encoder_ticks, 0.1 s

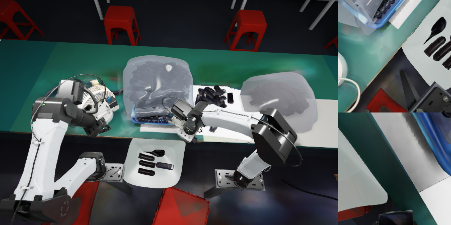R joints 53 94 59 -48 -1 -5, 179 -68 55, 6 10 -99, 85 -52 0, 27. L joints 1 49 62 -87 18 47, 137 260 212, 26 -31 -91, -75 -66 0, 41. Camera -154 9 842, 50 1 -87, 5 -100 2
2655,3116,2715,1501,2041,1988,27,2058,2603,2748,1059,2252,2586,41

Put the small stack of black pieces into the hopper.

2735,3134,2768,1517,2038,2003,22,2058,2603,2748,1059,2252,2586,41
